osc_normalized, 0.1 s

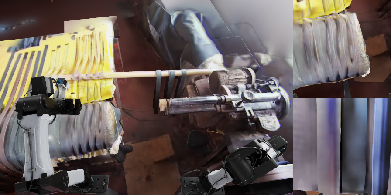R 140 -587 27, 11 -34 -94, -99 -14 -6, 40. L 277 332 314, 48 -1 -88, -1 -100 0, 95. Camera -104 -37 974, 55 3 -83, 2 -100 -2

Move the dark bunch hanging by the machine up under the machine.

[0.018, -0.004, -0.018, 0.000, 0.000, 0.000, 0.23, 0.000, 0.000, 0.000, 0.000, 0.000, 0.000, -1.00]
